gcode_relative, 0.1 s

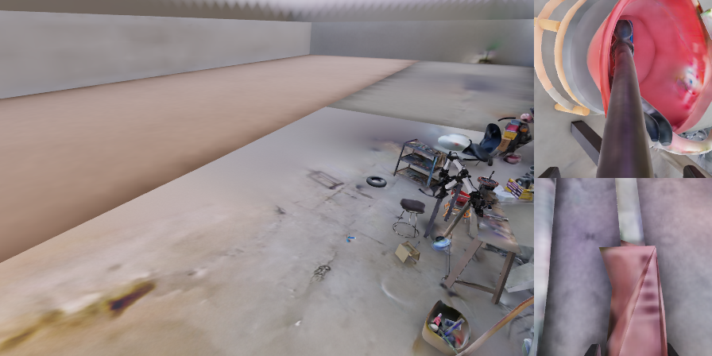R 472 -498 759, 57 24 -78, 38 -92 -1, 36. L -171 514 466, 57 23 -79, 79 12 60, 72. Camera 933 -3725 2513, -70 52 -49, 59 80 0

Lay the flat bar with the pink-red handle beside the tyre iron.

T1 G91 G1 X0.0 Y0.0 Z0.0 A0.0 B0.0 C0.0 S0.0
T2 G91 G1 X0.0 Y0.0 Z0.0 A0.0 B0.0 C0.0 S72.2
